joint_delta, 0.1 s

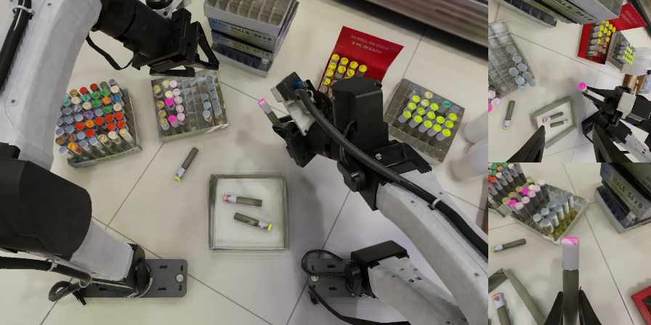R joints 16 63 31 -13 -24 -17, 268 -64 124, 51 58 -64, 71 -70 -6, 13. L joints -8 98 99 -83 36 -3, 317 72 242, 4 -59 -81, -14 -81 58, 45. Camera 4 1 710, 31 1 -95, 0 -100 -1

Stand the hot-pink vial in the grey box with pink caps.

R493468485537428470494 L468520484522564460498
